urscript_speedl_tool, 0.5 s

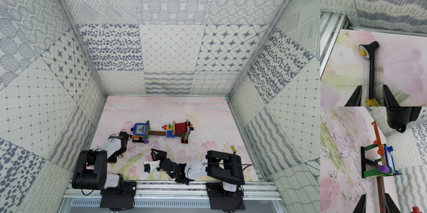R -45 810 279, -65 30 70, 11 -87 47, 25. L -351 852 256, -72 68 -10, -13 1 99, 31. Camera 906, 0 78 62, 100 0 0

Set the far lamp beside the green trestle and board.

speedl(in_tool([0.000, 0.000, 0.000, 0.00, 0.00, 0.00]), a=5) # right
rq_move(183) # right
speedl(in_tool([0.002, 0.008, 0.066, -0.04, 0.01, 0.01]), a=5) # left
rq_move(164) # left
